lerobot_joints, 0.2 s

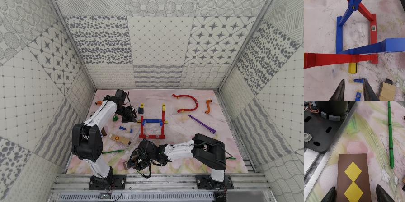R joints 72 111 58 9 -16 -41, 101 164 31, -7 73 -68, 89 35 30, 62. L joints -11 99 82 -62 29 80, 334 162 147, 7 -52 -85, -99 4 -11, 30. Camera -118 57 881, 64 -1 -77, 0 -100 0
{"right_j1.pos": 72.4, "right_j2.pos": 111.0, "right_j3.pos": 57.7, "right_j4.pos": 9.0, "right_j5.pos": -16.3, "right_j6.pos": -40.7, "right_grip.pos": 68, "left_j1.pos": -10.9, "left_j2.pos": 98.9, "left_j3.pos": 81.9, "left_j4.pos": -61.7, "left_j5.pos": 28.8, "left_j6.pos": 80.1, "left_grip.pos": 32}

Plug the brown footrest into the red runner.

{"right_j1.pos": 72.4, "right_j2.pos": 111.0, "right_j3.pos": 57.7, "right_j4.pos": 9.1, "right_j5.pos": -16.1, "right_j6.pos": -40.6, "right_grip.pos": 24, "left_j1.pos": -10.9, "left_j2.pos": 98.9, "left_j3.pos": 81.9, "left_j4.pos": -61.7, "left_j5.pos": 28.8, "left_j6.pos": 80.1, "left_grip.pos": 32}
